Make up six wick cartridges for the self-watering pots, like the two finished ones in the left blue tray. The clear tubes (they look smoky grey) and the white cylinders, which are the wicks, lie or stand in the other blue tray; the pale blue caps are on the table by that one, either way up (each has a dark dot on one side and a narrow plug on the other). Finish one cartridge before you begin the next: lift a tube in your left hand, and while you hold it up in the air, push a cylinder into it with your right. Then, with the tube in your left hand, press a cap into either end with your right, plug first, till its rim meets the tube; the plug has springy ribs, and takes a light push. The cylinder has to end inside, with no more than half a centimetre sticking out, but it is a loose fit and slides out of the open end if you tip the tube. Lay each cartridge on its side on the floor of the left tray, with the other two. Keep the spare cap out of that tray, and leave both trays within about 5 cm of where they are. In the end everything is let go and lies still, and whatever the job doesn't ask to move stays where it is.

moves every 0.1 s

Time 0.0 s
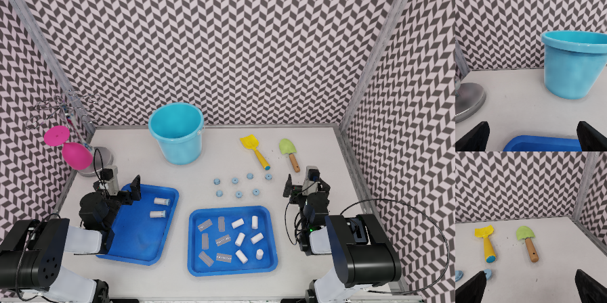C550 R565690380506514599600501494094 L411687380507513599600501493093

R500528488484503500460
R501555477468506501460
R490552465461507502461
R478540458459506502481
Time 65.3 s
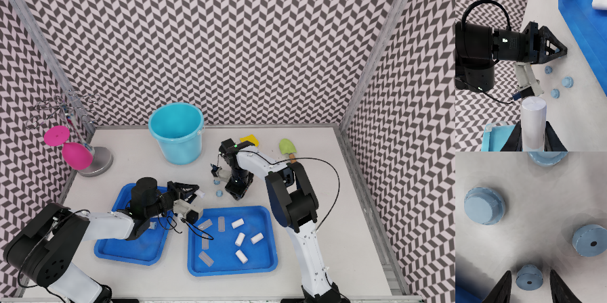C550 R510721379499600497550503587041 L474692368577530557487594469022

hold
hold
R500500500499500499478
R500500500499500499478
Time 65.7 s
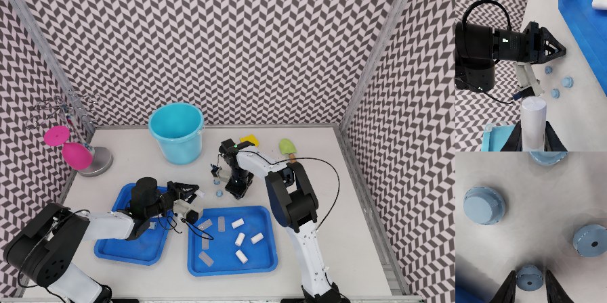C550 R510721379499600497550503587028 L474692368577530557487594469022

R499500500500500499488
hold
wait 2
R502499499499501499506
R503499497
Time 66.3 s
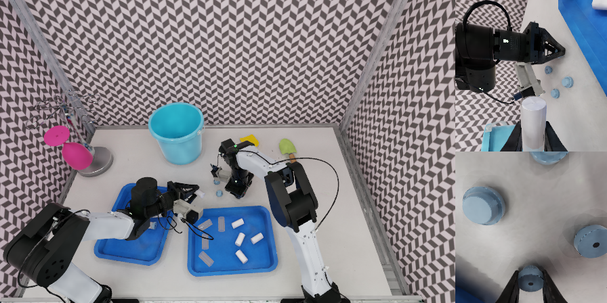C550 R510722378499600497550503587024 L474692368577530557487594469022

R500494499499501501500
R496488500500501502500
R485475508506503509500
R474464517512505517500
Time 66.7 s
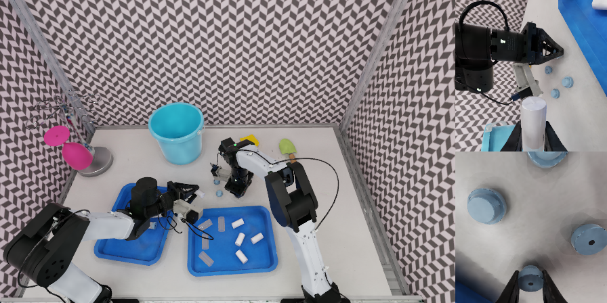C550 R509720379498600497551504586024 L474692368577530557487594469022

R468453512519508528500
R464440506524510537500
R464436497527512543500
R460435500530513548500
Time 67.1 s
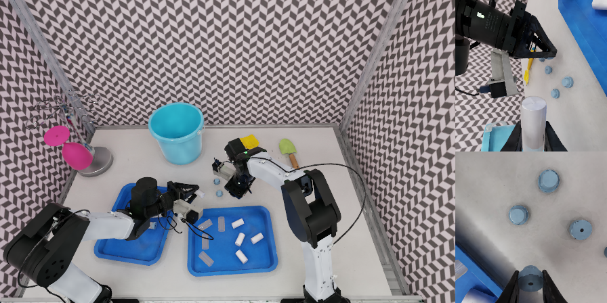C550 R504711375473595514558505581024 L474692368577530557487594469022

R459440500531513550500
R459440500532513551500
R459433499534512552500
R459424498536512554500
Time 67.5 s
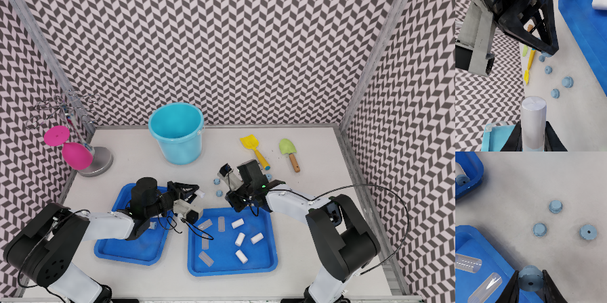C550 R498705368445573539567511574024 L474692368577530557487594469022

R463419495537512555500
R468416491537512555500
R470435484531510549500
R472451479525509543500
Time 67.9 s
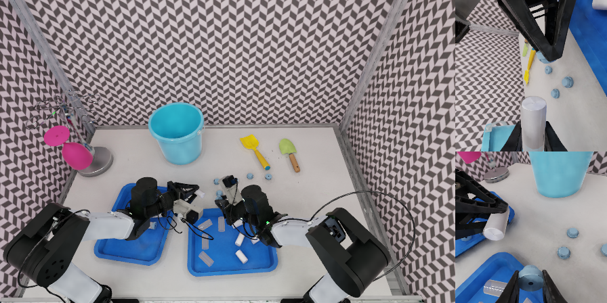C550 R490699362429544555567519572024 L474692368577530557487594469022

R473464486519507534500
R477472495514505526500
R485462508513505521500
R490457512512505518500
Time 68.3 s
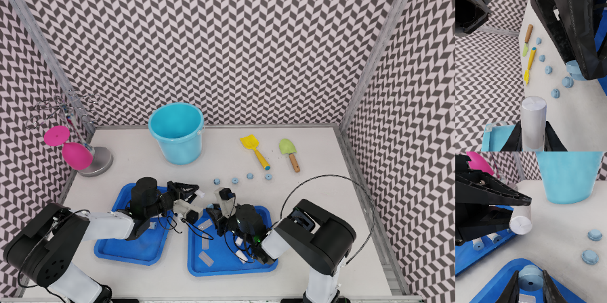C550 R482701358425526560566525571024 L474692368577530557487594469022

R492458510511503515500
R493463506509502512500
R496470503507501510500
R497473502507501509500
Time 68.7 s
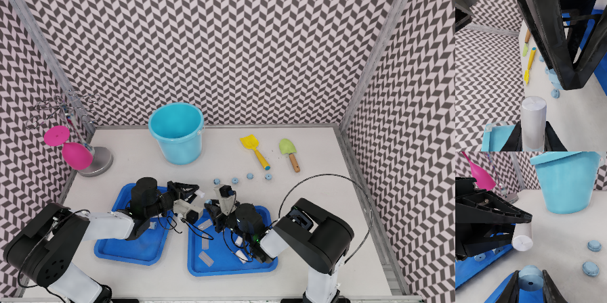C550 R481698360425521562566526571024 L474692368577530557487594469022

R497473501507501509500
R497474501507501509500
R497477501506501508500
R499482501504500506500
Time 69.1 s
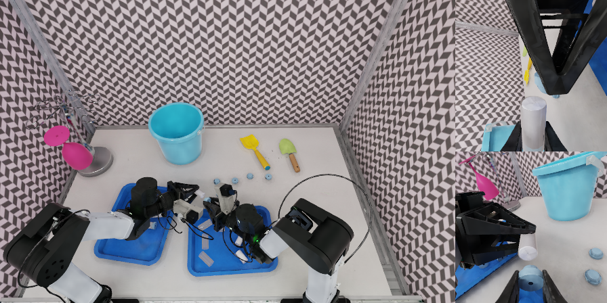C550 R480694360424515563565526571024 L474692368577530557487594469022

R500487501503500504500
R500492500
R500495500
R500497500
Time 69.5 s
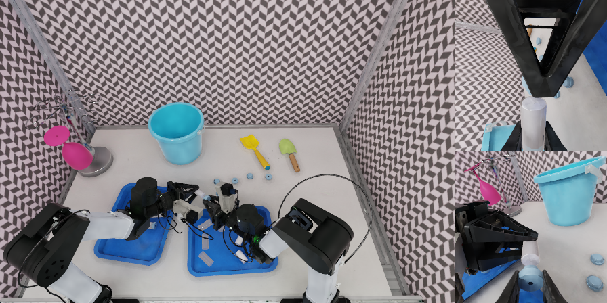C550 R480692360424511564564527572024 L474692368577530557487594469022

hold
hold
hold
hold
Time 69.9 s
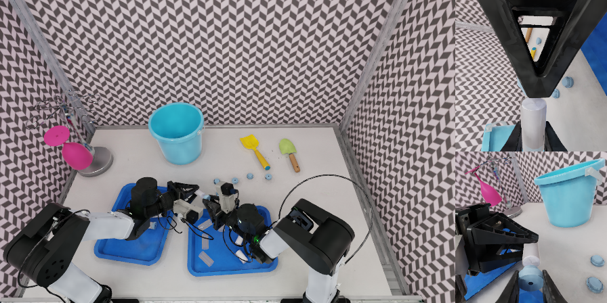C550 R480691360424511564564527572024 L474692368577530557487594469022

hold
hold
L501500498498500498500
L503500497495500496500
L505500495496501497500
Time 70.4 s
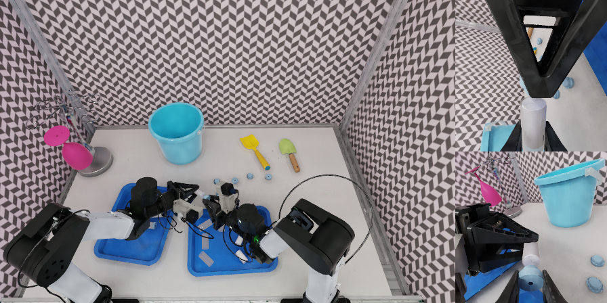C550 R480691360424511564564527572024 L474692368577529557489594467022

L506501494497502498500
L508500493498503499500
L509500492499503499500
L510501492506505505500
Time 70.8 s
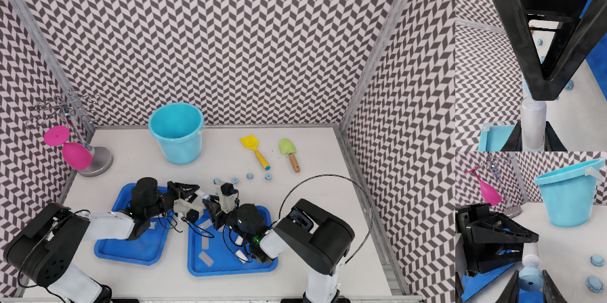C550 R480691360424511564564527572024 L474692368577529557489593466022

L510501492514507511500
L507501494506504505500
L504501495495501497500
L502500495485498490500
